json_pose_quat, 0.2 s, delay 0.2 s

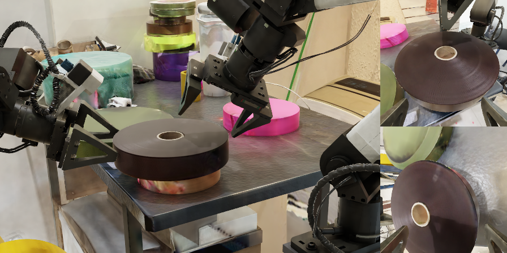R 221 -238 98, 50 29 -82, -26 -85 -46, 94. L 286 -92 67, -35 -87 -35, -92 38 -3, 94. Camera -459 160 350, 84 -44 -32, -48 -88 -3
{"right": {"position": [0.221, -0.238, 0.098], "rotation": [0.203, -0.934, 0.189, -0.226], "gripper": 0.094}, "left": {"position": [0.286, -0.092, 0.067], "rotation": [0.470, 0.449, -0.687, 0.327], "gripper": 0.094}}

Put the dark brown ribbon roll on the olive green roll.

{"right": {"position": [0.219, -0.253, 0.084], "rotation": [0.168, -0.935, 0.214, -0.229]}, "left": {"position": [0.285, -0.082, 0.052], "rotation": [0.467, 0.476, -0.680, 0.305]}}
